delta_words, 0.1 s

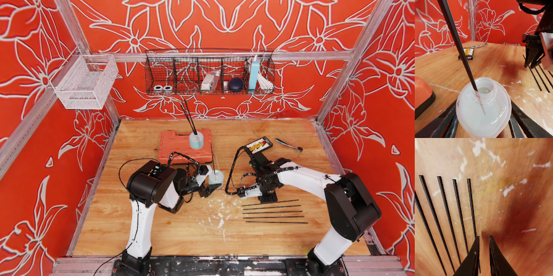R 226 850 389, -1 100 4, -8 -4 100, 16. L 32 837 475, 89 18 41, 42 -1 -91, 68. Camera 877, 0 76 65, 100 0 0

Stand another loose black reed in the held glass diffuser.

R right 6 down 3 near 12 tipnear 3 ccw 1 tipright 1 open 1 L right 0 tipaway 0 close 8
